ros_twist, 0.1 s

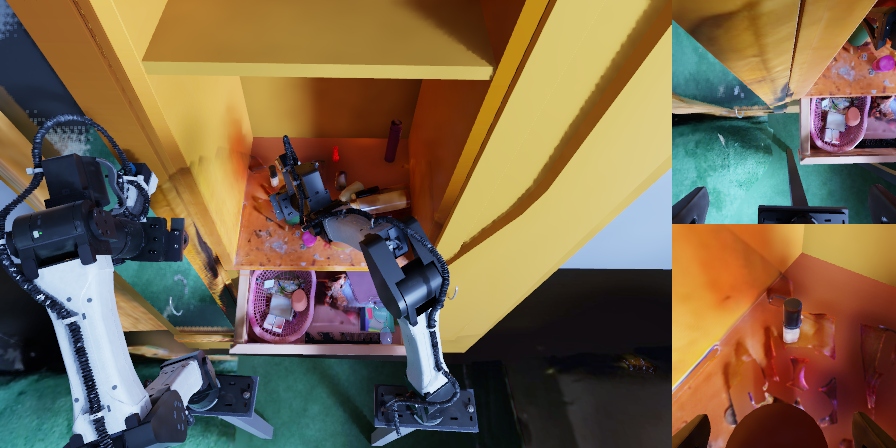R 465 103 112, 68 49 -55, 58 -81 0, 83. L 192 278 319, 50 0 -87, 2 -100 1, 94. Camera -127 -37 895, 54 2 -84, 5 -100 2

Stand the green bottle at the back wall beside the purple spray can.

right_twist: {linear: {x: -0.001, y: 0.001, z: 0.009}, angular: {x: 0.00, y: 0.00, z: 0.00}}
right_gripper: {position: 0.083}
left_twist: {linear: {x: 0.000, y: 0.000, z: 0.000}, angular: {x: 0.00, y: 0.00, z: 0.00}}
left_gripper: {position: 0.094}
